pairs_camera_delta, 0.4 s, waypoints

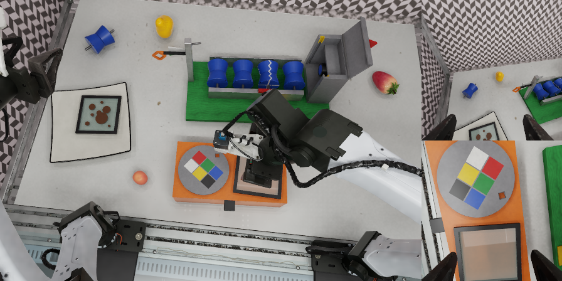R 83 43 678, -36 23 91, 19 -93 31, 82. L -294 -155 513, 28 -74 60, 95 29 -9, 70. Camera 799, 1 -33 -94

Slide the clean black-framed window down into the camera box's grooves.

R: position x=+7 y=+11 z=+5 rotation rx=-1.1 ry=+2.0 rz=-3.1 grip=+1 | L: rotation rx=+0.1 ry=+0.1 rz=+0.1 grip=-1
